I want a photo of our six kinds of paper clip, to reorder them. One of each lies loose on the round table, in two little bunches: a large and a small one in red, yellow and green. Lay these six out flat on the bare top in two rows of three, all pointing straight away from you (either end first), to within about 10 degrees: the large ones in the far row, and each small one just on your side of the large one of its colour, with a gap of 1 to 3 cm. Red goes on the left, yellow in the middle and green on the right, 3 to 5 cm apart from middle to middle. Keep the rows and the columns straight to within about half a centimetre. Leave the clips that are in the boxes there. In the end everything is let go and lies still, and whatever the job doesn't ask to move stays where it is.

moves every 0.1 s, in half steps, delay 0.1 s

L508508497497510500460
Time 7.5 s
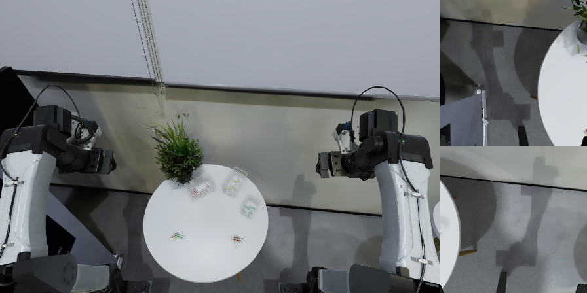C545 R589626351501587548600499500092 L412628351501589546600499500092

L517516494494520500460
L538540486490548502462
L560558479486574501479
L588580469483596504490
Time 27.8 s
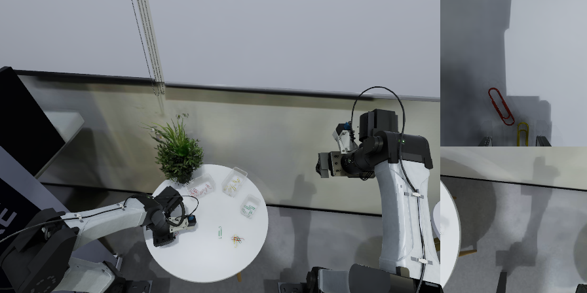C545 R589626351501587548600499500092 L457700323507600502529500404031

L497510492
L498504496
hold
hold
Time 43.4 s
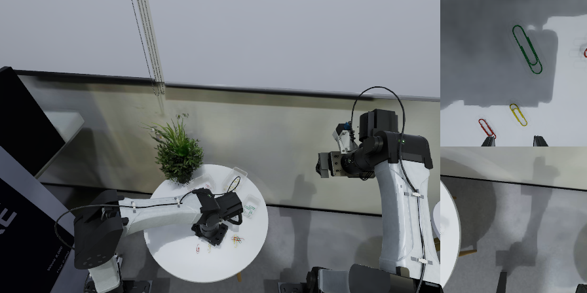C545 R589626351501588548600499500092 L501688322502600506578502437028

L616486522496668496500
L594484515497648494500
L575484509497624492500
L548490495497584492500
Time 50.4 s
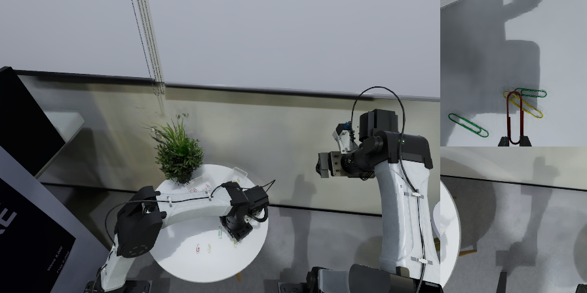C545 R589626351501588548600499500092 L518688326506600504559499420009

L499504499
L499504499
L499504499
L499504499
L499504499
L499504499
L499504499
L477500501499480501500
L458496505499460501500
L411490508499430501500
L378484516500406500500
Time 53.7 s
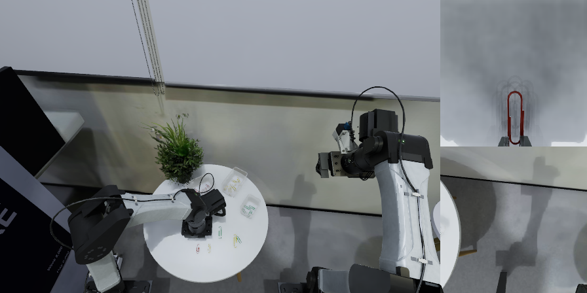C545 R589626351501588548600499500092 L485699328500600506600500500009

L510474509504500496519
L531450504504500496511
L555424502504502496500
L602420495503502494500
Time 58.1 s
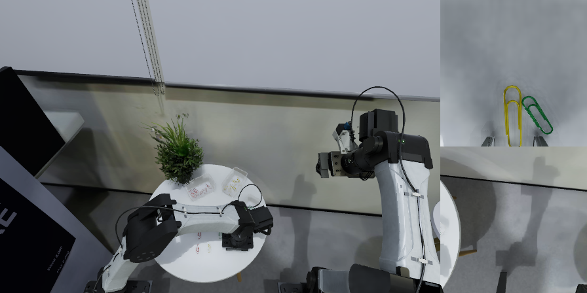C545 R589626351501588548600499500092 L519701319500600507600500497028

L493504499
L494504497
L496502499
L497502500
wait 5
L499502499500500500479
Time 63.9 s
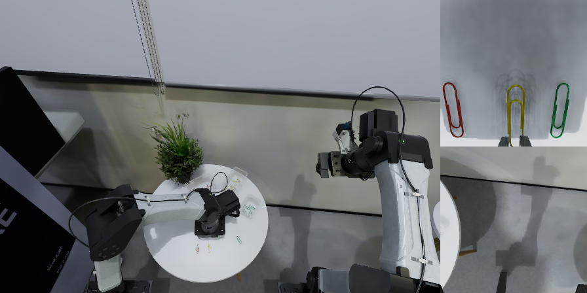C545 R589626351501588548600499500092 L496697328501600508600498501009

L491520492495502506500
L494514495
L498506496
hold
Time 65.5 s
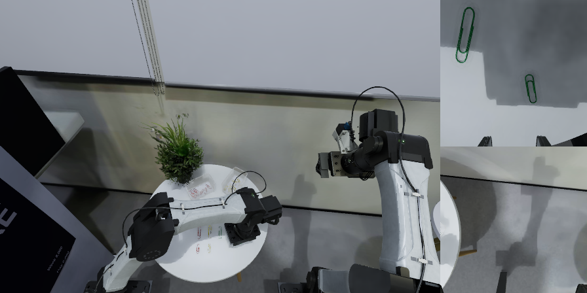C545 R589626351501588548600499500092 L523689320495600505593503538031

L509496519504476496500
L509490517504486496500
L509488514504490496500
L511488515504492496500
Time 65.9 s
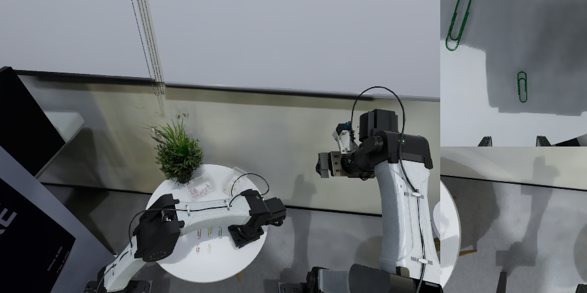C545 R589626351501588548600499500092 L523690320494600504590503543031

L511488515504492496500
L511488515504492496500
L505490513503494497500
L499496510
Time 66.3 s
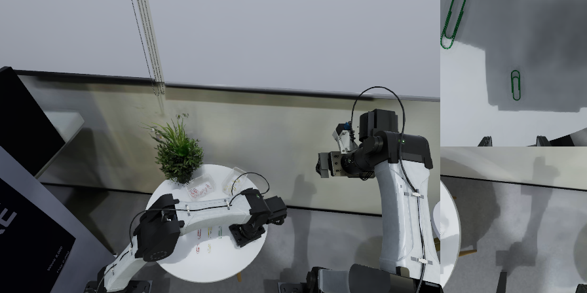C545 R589626351501588548600499500092 L525689321496600505589501546031

L497498506
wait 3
L495516506
L491532510
L484554512
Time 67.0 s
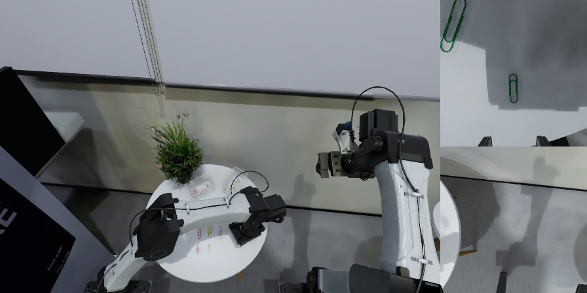C545 R589626351501588548600499500092 L525689323498600506588499547031

L474568511
L476558505499502504500
L479548500499502507500
L483538495497504506500
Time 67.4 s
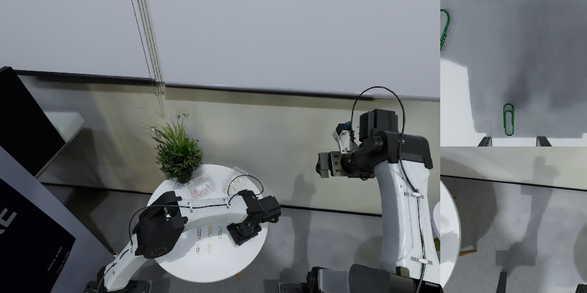C545 R589626351501588548600499500092 L523697325497600507587499549031

L487534494499504504500
L487528494497504506500
L487522494497504506500
L487518494499504504500
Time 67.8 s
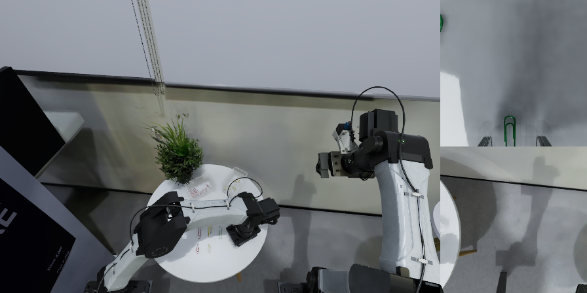C545 R589626351501588548600499500092 L523699325497600506587499549031

L488514495499504504500
L487514494499504504500
L490512493
L491510495
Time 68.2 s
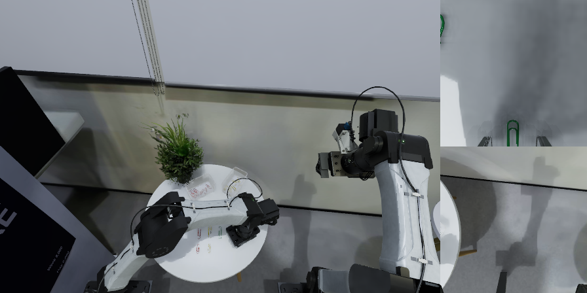C545 R589626351501588548600499500092 L522701325496600506587501549031

L496504496
L497504497
L497504497
L497504497
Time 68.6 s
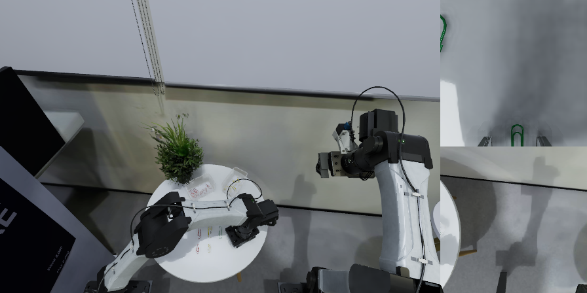C545 R589626351501588548600499500092 L522701325496600506588501548031

L497504497
L497504497
L497504497
L497504497
L497504497
L497504497
L497502497499500501474
L497502497499500501474
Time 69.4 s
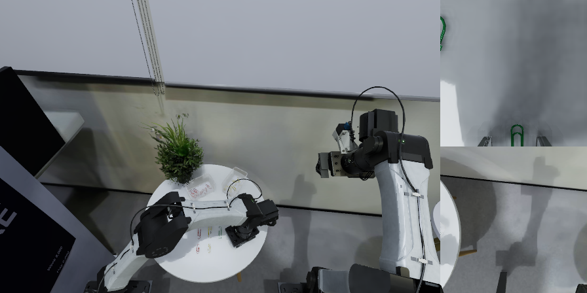C545 R589626351501588548600499500092 L522701325497600507588500547016

L496502496499500501490
L497502497
L503488500499500499500
L507476501501500496500
L501454499501528496500
L493436496500556497500
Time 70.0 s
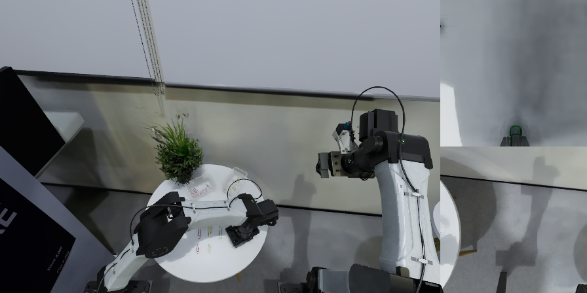C545 R589626351501588548600499500092 L522701325496600507589501545007

L478428491500580497500
L471422490500592494500
L481434494501568493500
L499448501501542490500
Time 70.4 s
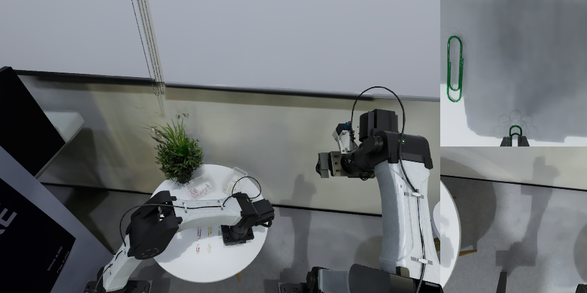C545 R589626351501588548600499500092 L516695322495600506600505508007

L507462504501520490500
L507466504501510490500
L510466504502504489500
L512464505502500489500
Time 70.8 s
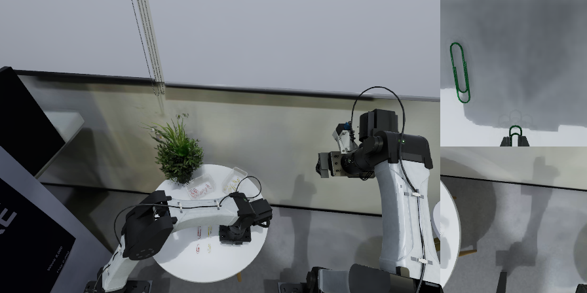C545 R589626351501588548600499500092 L515695322495600506600505499007

L510466504501500490500
L510478504501498493500
L509488502
L509492502
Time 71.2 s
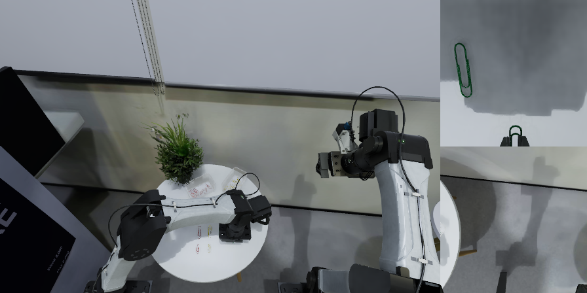C545 R589626351501588548600499500092 L516691323498600507600502499007

L509492502
L509492502
L504496501
hold
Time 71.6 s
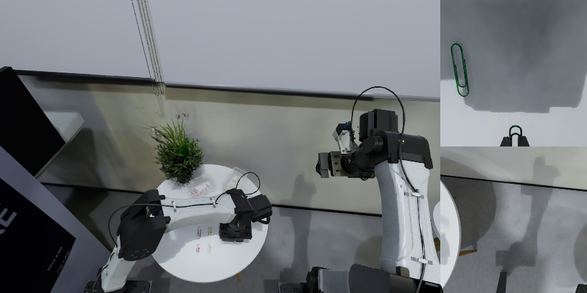C545 R589626351501588548600499500092 L517691323499600507600501499007

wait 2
L477490490
L452482481
L429516471
L422556470
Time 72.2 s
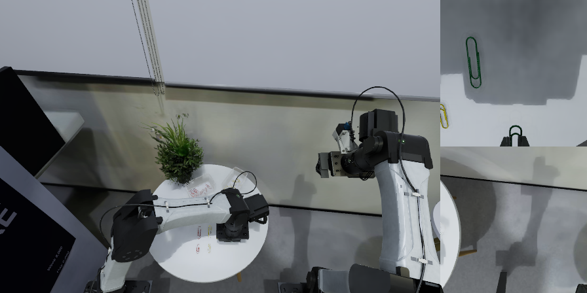C545 R589626351501588548600499500092 L512687321503600508600497500007

L441580470496500507500
L459576474495500512500
L482552481496500507500
L488544484496500507500
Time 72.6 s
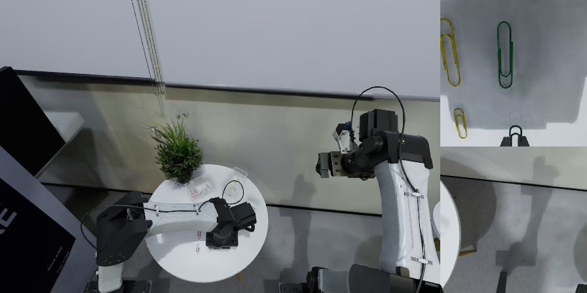C545 R589626351501588548600499500092 L507695319503600508600497500007

L484538485498500509500
L482538484496500510500
L481536485496502510500
L482534487496502510500
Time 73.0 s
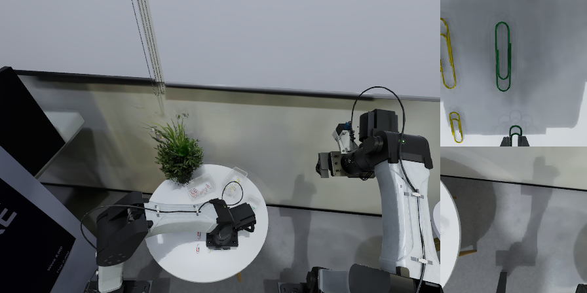C545 R589626351501588548600499500092 L507696319503600508600497501007

L482534487496502510500
L482534487496502510500
L487530488496502510500
L491524492498502509500
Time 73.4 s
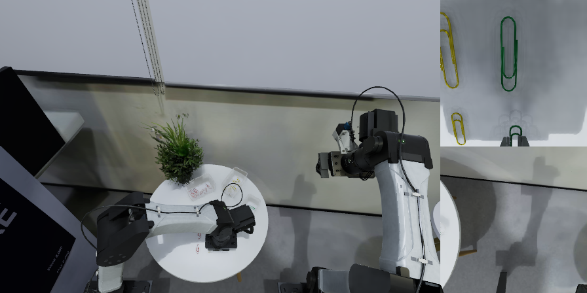C545 R589626351501588548600499500092 L505698317501600507600499500007

L494514495
L496506499
hold
hold
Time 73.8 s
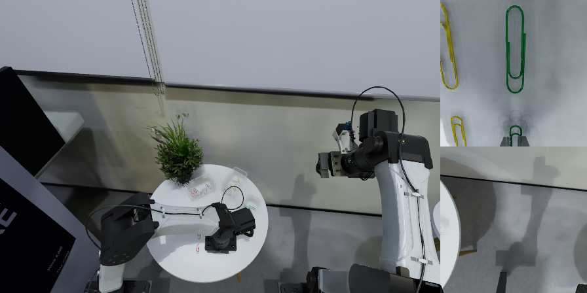C545 R589626351501588548600499500092 L505700317499600506600501500007

hold
L504488504503500497523
L513474506503500494523
L495450509503500494513
L481424509503500494500
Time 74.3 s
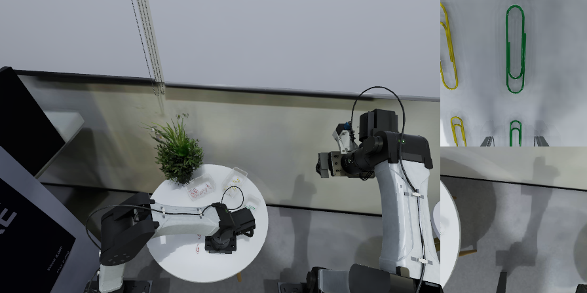C545 R589626351501588548600499500092 L504700316497600506600503500029

L440390516504500493500
L409366523504500490500
L378386530504502490500
L367422527505504491500
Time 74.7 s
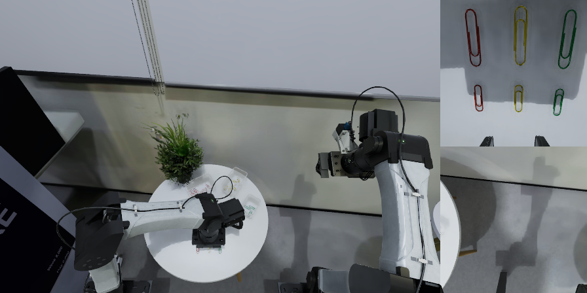C545 R589626351501588548600499500092 L490683318498600506600502503029

L358450522503508494500
L355458519501510496500
L364460519501510496500
L373464517501514496500
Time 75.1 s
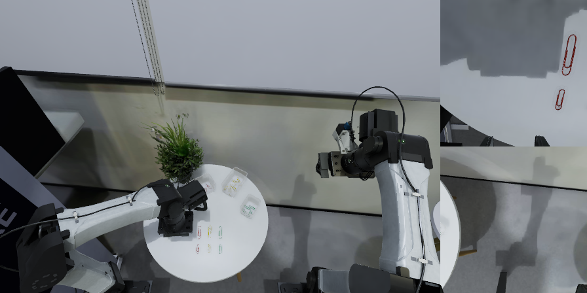C545 R589626351501588548600499500092 L464677322498600506600502506029

L407480510501516496500
L436492504501516496500
L469496499501516496500
L486494498501512496500
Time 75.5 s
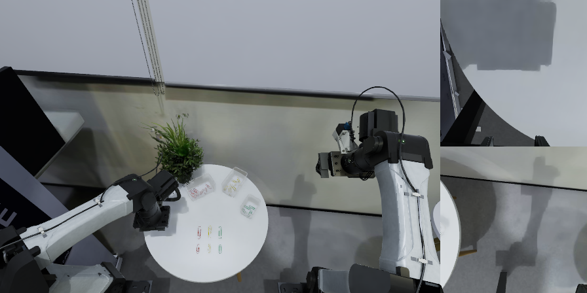C545 R589626351501588548600499500092 L451676324497600506600502504029

L497490497501508496500
L498490496501506496500
L500490497503504494500
L499490499503502494500
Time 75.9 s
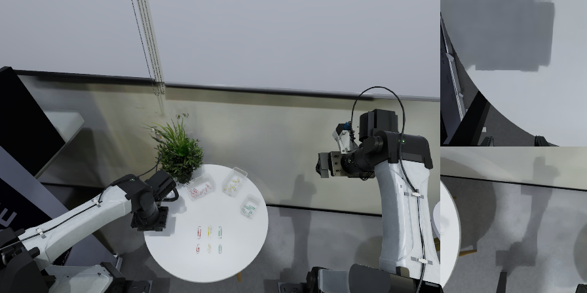C545 R589626351501588548600499500092 L451676324498600506600502500029

L499492499
L499496499
hold
hold
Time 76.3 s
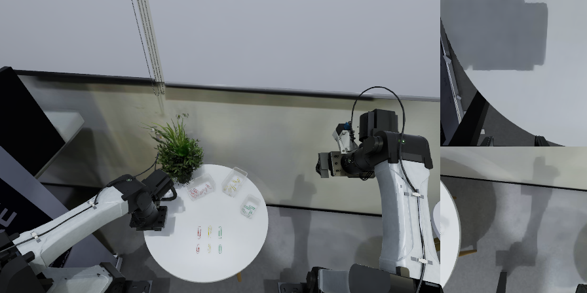C545 R589626351501588548600499500092 L451675324500600507600500500029

hold
hold
hold
hold
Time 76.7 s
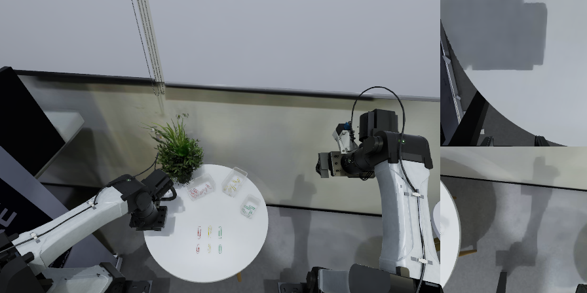C545 R589626351501588548600499500092 L451675324500600507600500500029

hold
hold
hold
hold
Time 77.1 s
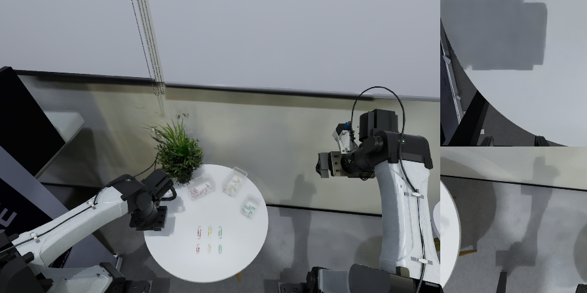C545 R589626351501588548600499500092 L451675324500600507600500500029

hold
hold
hold
hold
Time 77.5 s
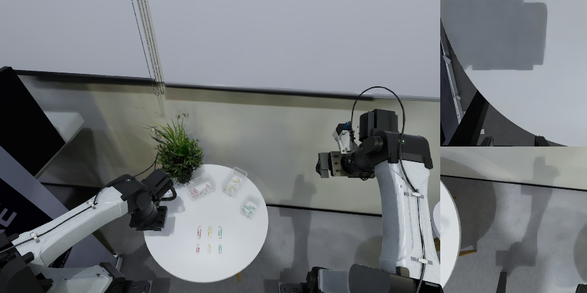C545 R589626351501588548600499500092 L451675324500600507600500500029

done
